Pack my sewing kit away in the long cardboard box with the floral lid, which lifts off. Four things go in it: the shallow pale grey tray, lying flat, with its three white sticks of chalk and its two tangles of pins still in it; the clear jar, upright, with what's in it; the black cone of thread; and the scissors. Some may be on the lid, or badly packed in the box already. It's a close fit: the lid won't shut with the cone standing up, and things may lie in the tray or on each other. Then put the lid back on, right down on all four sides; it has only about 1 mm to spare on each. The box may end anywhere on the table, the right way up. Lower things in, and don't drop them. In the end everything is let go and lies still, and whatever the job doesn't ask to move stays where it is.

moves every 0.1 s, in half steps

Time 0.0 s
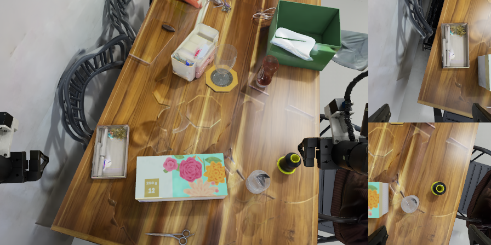C564 R584653304497588548600501505093 L407655297500590544600499503093

R472516511510464498500 L527520508495498489500
R443532521518430496500 L553542515493494479500
R415564515520400498500 L590576518483498469460
R396578511522384499500 L614598521477500462460
R384590506523374501500 L626604523474502459460
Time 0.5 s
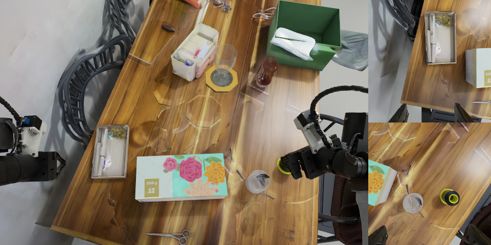C564 R575667305477587544589500546093 L421667298512593534599487501049

R380592505523372501500 L629606524474502457460
R380594505522370505500 L629606524473500455460
R380602505518372508500 L630604524475500454475
R382610506514380509500 L629604524474502459492
R384612504511388512500 L626604523475504463500
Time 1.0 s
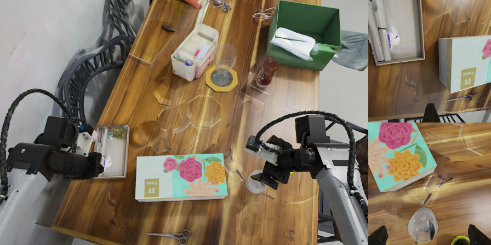C564 R554691306451586518532498595093 L445691301534593513594466501000

R400602494505410513500 L603602510477502470500
R418598484497432513500 L580602492476502477500
R448560479496458511500 L549564489484498485500
R467524483498476509500 L528528496491498490500
R481498488500488510500 L517500502498498490500
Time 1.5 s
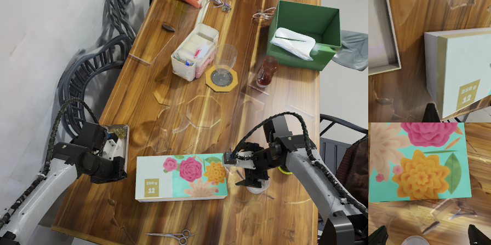C564 R543706307447585501498498600093 L456707300542591502591458503000

R485494487496494509500 L510496500498498492500
R486494483494494510500 L509498496494498493500
R485494481494496508500 L508498492495498495500
R488496482493496506500 L506500492495500497500
R492498483493498504500 L503500493
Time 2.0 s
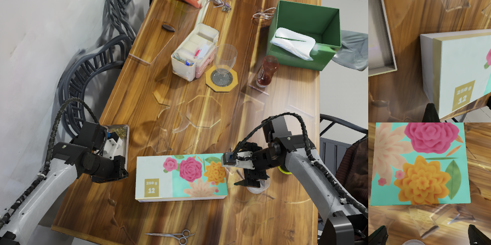C564 R541706306444583500495497600093 L457706301544590502590456504000

R497500486494500501500 L501500494
R500500492 L501502494
R501500496 L499502496
hold
hold
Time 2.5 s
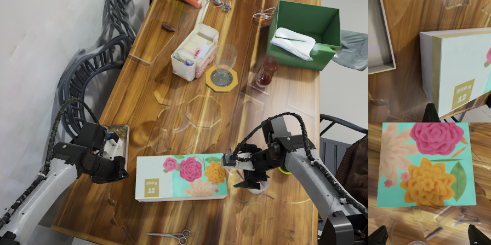C564 R541706305444583498495500600093 L457706300544590501590456504000

hold
hold
hold
R493522506502502502500 L512518508502498500500
R484542512506502501500 L522538514506498499500
R481552506502502502500 L524550507504498499500
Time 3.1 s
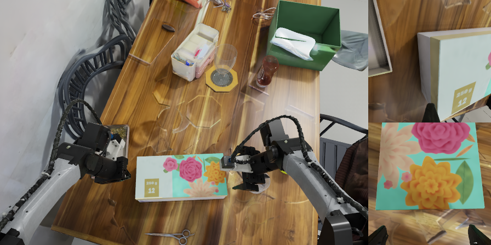C564 R540709303444583497495500600093 L459709300544590500590456504000

R481550506502500500500 L518552500500498500500
R489536513 L511532504
R493522514 L504514509
R498510517 L500504510
R501508512 L499504506
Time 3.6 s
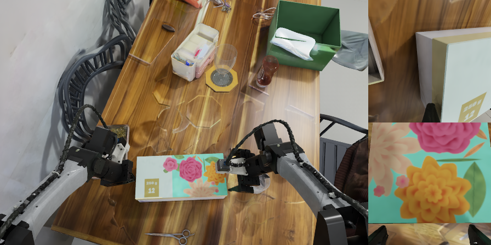C564 R538713303443582497494500600093 L461714299545590500589455505000

R500508510 L499504504
R502508508 L498504502
R502508508 L498504502
R501506506
R503504503
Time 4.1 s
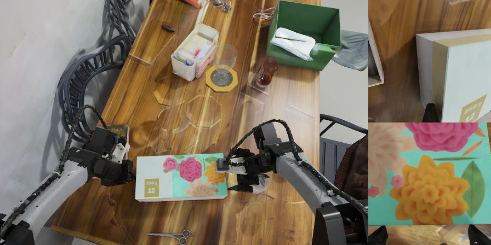C564 R538714304443582497495500600093 L461714300545589501589455505000

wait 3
R496498501500500502500 L504496501502502498500
R490494500499498506500 L513494501501504494500
R481490498500496510500 L525486502503506487500
R470484496500494516500 L536480504504508483500
R460476495501492522500 L548474505505510476500
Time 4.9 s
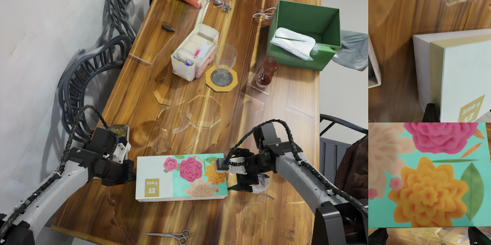C564 R537714304443582498495499600093 L462714300546589501589454504000

R449468493500490529500 L559466507507514470500
R449470493500490527500 L559466505507512470500
R452470495500490527500 L559466505507512470500
R452470495500490527500 L557466506507512470500
R452470495502490526500 L557466506507512470500
R452470495502490526500 L557466506507512470500
R452470495500490527500 L557466506507512470500
R452470495500490527500 L557466506507512470500
R452470495502490526500 L557466506507512470500
R450454489498492525500 L555456500504512472500
R449438483493492524500 L552444492499510476500
R451418482493492524500 L552424492499510476500
R451400482495492524500 L552404492501510475500
R450386495504492526500 L554388504508512472500
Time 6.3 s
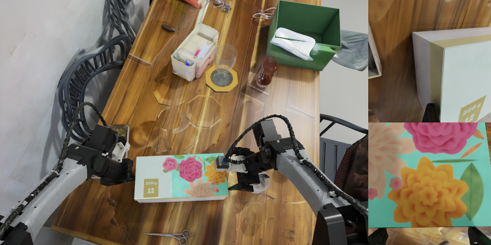C564 R537710303443582494495503600093 L462710299545589498589456506000

R449378503510492526500 L558376513514512470500
R449398503510492526500 L558396511516512470500
R448424497508492527500 L557418508513512468500
R449444491504492528500 L558438501509512469500
R449452491504492528500 L560446501507512470500
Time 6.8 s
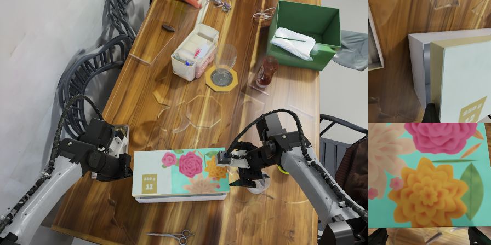C564 R537702305444582496495501600093 L462703300544590500590456505000

R449452493504492528500 L560444503509512469500
R452452495504492528500 L561444505509512469500
R450452495504492528500 L561444505509512469500
R450450495506492527500 L559444505509512469500
R451452519504490528500 L560446529509514469500
R451454544502490526500 L561448554507514470500
R450456577502490526500 L567452585506514470500
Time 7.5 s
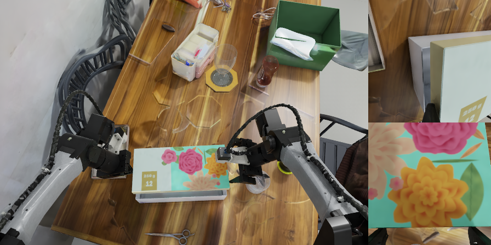C564 R537700309444583496495502600093 L462701304543590500590457506000

R451464591500490527500 L569460603506514470500
R449464593500490527500 L571464603503516469500
R447462590500490527500 L574462598503516469500
R443462593502490526500 L576460600505516468500
R440462596504488528500 L581462603507516468500
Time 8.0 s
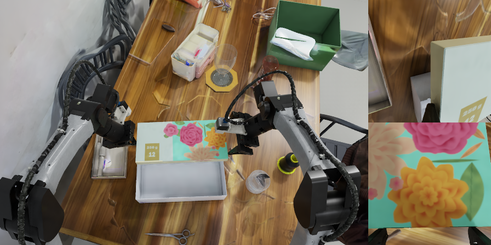C564 R538701332444583497495501600093 L462702328543590501590457505000

R438480596507488529500 L585478602510516465500
R434496591509488529500 L588492599514516464500
R433522556506488527500 L588518564510516465500
R431536530504488528500 L588532537509518465500
R431546503502488528500 L587542511507518466500
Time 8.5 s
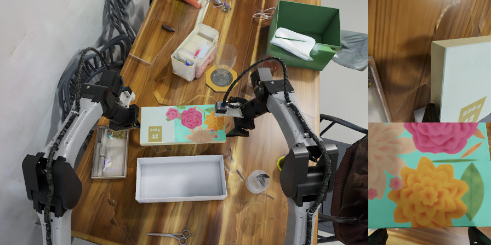C564 R538709348444583500495497600093 L463710345543590504590457504000

R430552497502488528500 L585550505509518465500
R430558491500488527500 L585556497505518466500
R432558489500488527500 L584554497505518468500
R431542487500488527500 L583542496503516469500
R433530484498488527500 L580530492503516469500
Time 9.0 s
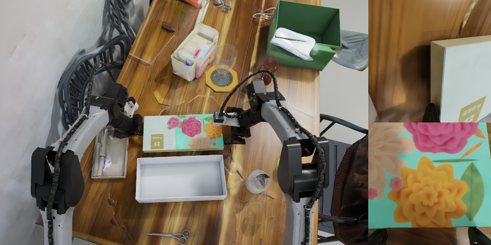C564 R538725347444583498495500600093 L463725343543590502590457505000

R432506489500488527500 L581506496505516468500
R432490489500488527500 L581490496505516468500
R432480489500488527500 L581480496505516468500
R432476489500488527500 L581478496505516468500
R431476487500488527500 L579478496503516469500
R431476487500488527500 L581478496503516469500
R431476487500488527500 L581478496503516469500
R432476489500490527500 L581478496503516469500
R459486491500492518500 L551488497501512479500
R484494493500496508500 L520498496498506490500
R502494491497498503500 L500500490495504495500
R520494487494500499500 L480500486492502500500
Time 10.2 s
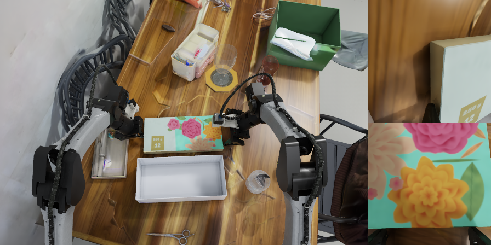C564 R538728347444583497495500600093 L463728343543590502590457504000

R526474490494502499500 L474482475488504501500
R529456493495504497500 L472464467486506501500
R546426502500518492500 L463428482499522504500
R558400511507532484500 L457392501515538505500
R568378456502554473500 L451390493531570511500
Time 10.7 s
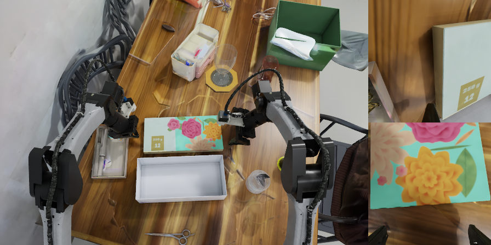C564 R544722346448585500504503600093 L458721342541591497591459495000

R573374395494570464500 L445406465539596518500
R576392347486582458500 L439440420538616524530
R577408349488590456500 L436460398539626526530
R571442361493590459500 L433474386540632524520
R566466366493588461500 L433476396545636518500
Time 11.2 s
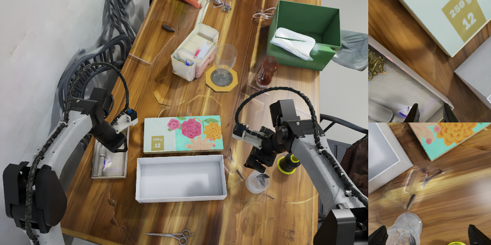C564 R557703315472595512551504586093 L448714323526596491569475432029

R555510383489572468500 L437478412552632513500
R545542400486556473500 L438478426557626508500
R529540440490536482500 L446504432544602502500
R517522476497520488500 L454532434531582501500
R510494508507510494500 L473532463518554500500
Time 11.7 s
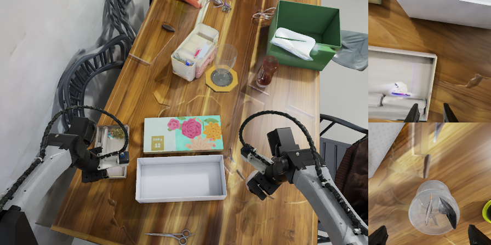C564 R563709298488599507573504568093 L437716303519598497515494401029

R505486513509506496500 L487516489512534499500
R504486509507502496500 L497492515514520499500
R504486509508502498500 L500486516512510497500
R502488508508500498500 L498486509508506498500
R500490508506500499500 L499486504505504497500
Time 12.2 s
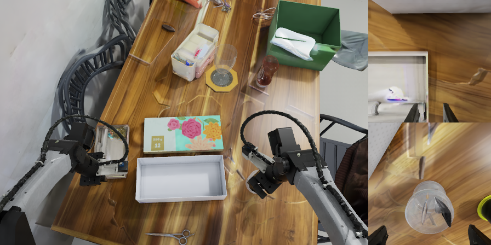C564 R564708299489599510574501567093 L437719303519598499504498400029

R499494506 L499486504
R499498504 L498488502
L502492502
L504496499
L504496499
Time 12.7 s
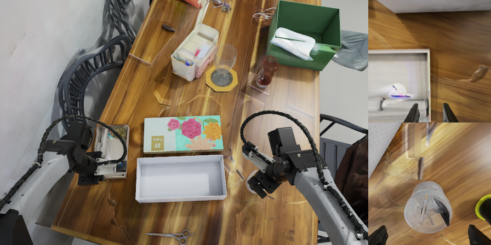C564 R564707299490599511574500567093 L436717303519598501504500400029

L504496499
L504496499
hold
hold
hold
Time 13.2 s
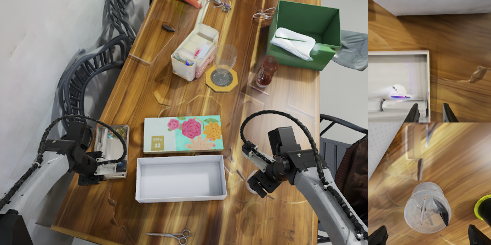C564 R564707300490599511574500567093 L437717303520598500503499400029

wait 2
R499522506502500502500 L500520508502500502500
R499542515507500503500 L499540515506500501500
R500560508504500501500 L499554513504500501500
R501572496 L496568501
R504562489496500501500 L496568493492500502500
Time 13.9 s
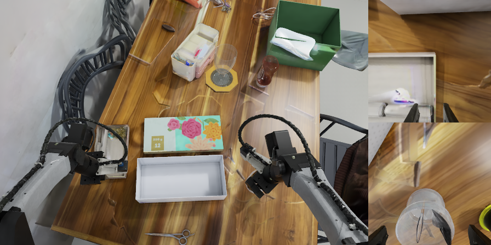C564 R564715300490599512574499567093 L437721305520598504503503400029

R503550487496500499500 L495564489490500502500
R503530493 L496548491492500502500
R502520491 L495538489494500501500
R504514491 L496530491
R503514487 L497528488494500501500
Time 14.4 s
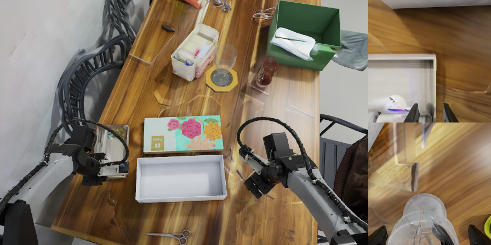C564 R563718301490599513574499567093 L437724305520598503504502400029

R503514485 L497528488494500501500
R505514485 L497528488492500502500
R503512487496500501467 L497526488492500502470
R502508491498500500467 L498516492496500501470
R501504496498500500482 L497508497498500502489
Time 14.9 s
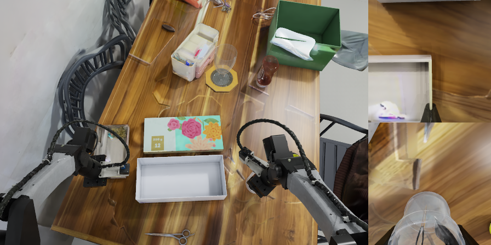C564 R564720300490599512574500567066 L436727304520598500504499400002

R502502498498500500494 L497504497
R502502498498500500494 L499504496
R502502498500500500494 L497504497
R502502498500498500504 L497504497
R502502498 L497504497
R501502496 L499504496
R499502496 L499504496
R499502496 L498476480492494502498
R499502496 L496446464482488502498
R502502498 L501402477488470501498
R502502498 L505362497494452499498
R501502496 L541350519503438497498
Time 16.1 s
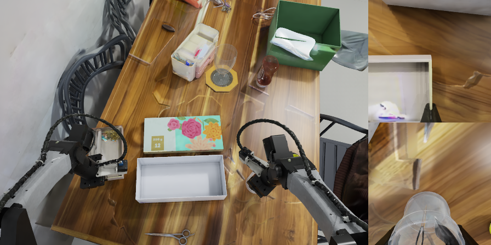C564 R564720300490599512574500567066 L436718302520598496518493402002

R499502496 L575352534512432497498
R499502496 L607372529511428495498
R499502496 L616388525507424496498
R501502496 L614394532509416496498
R501502496 L612394542515410495498
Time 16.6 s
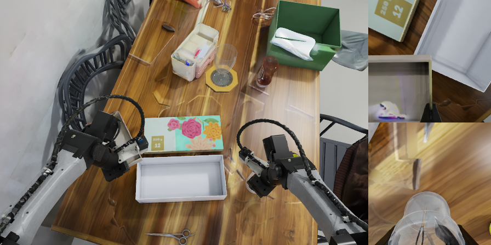C564 R564720300490599512574500567066 L459698306521597508552496415002

R501502496 L618410549517406494498
L622432548515402495498
R499502496 L623456544513400495498
R499502496 L620470542516400496498
L614484540518400500498
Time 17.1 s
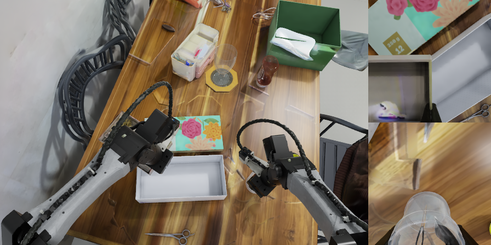C564 R564720300490599512574500567066 L487692311515597521586497449002

R502502498 L609492539519400502498
R501502496 L618500543522408497498
R501502496 L628502547527418492498
R499502496 L601506530527434492498
R499502496 L570508511525448492498
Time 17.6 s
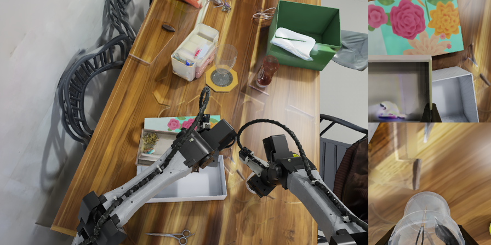C564 R564720300490599512574500567066 L516699316507594532599496489002

R499502496 L526510486518462498498
R501502496 L508508480518472498498
R502502498 L499516476516478500498
R501502496 L496508472518482498498
R499502496 L498484474520488496498
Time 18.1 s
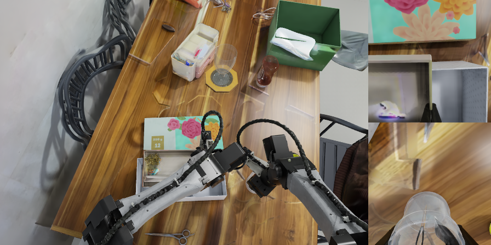C564 R564720300490599512574500567066 L518710308500594535600499502002

R499502496 L493498461512492499498
R501502496 L495494470508494500498
R502502498 L496488482506496499498
R501502496 L496486491
R499502496 L494484493
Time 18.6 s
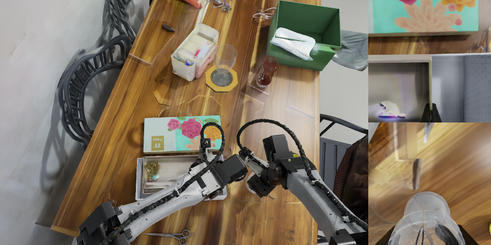C564 R564720300490599512574500567066 L518712305500592539600499503002

R499502496 L496482493
R499502496 L496482493
R501502496 L494484493
L494484493
R502502498 L497484495
